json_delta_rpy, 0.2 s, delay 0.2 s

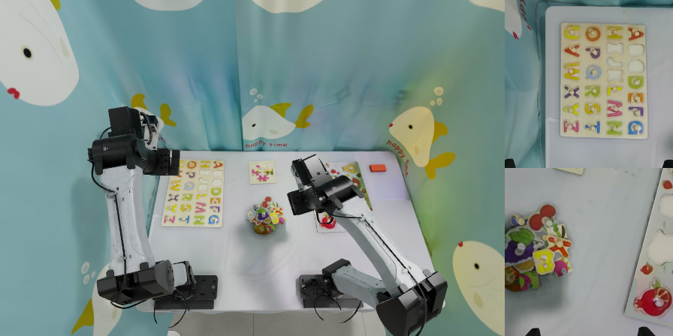R 223 -134 185, 36 9 -93, 29 -96 2, 60. L 277 274 311, 45 1 -89, -1 -100 -2, 95. Camera -115 18 930, 52 0 -85, -1 -100 0

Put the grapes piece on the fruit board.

{"right": {"position": {"x": -5.3, "y": 12.6, "z": -12.3}, "rotation": {"roll": -0.2, "pitch": 0.8, "yaw": 1.5}, "grip": 0.63}}
